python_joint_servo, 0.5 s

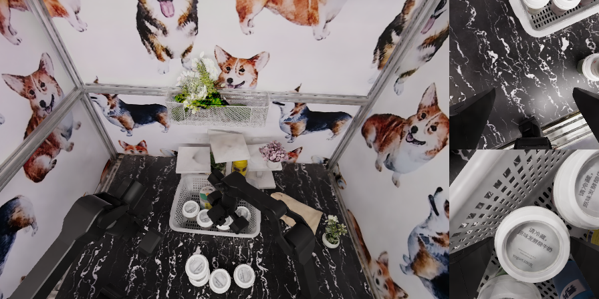R joints 40 121 99 -68 -8 -90, 297 -28 75, -10 11 -99, 77 64 -1, 79. L joints -25 64 77 -89 0 3, 168 225 243, 22 -10 -97, -47 -88 -1, 82. Camera -91 -11 893, 69 -1 -72, 1 -100 3
right.servo_j([0.695, 2.114, 1.730, -1.191, -0.143, -1.570])
right.gripper.move(0.079)
left.servo_j([-0.433, 1.113, 1.346, -1.557, 0.004, 0.051])
left.gripper.move(0.082)

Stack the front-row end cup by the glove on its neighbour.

right.servo_j([0.691, 2.107, 1.765, -1.232, -0.143, -1.574])
right.gripper.move(0.083)
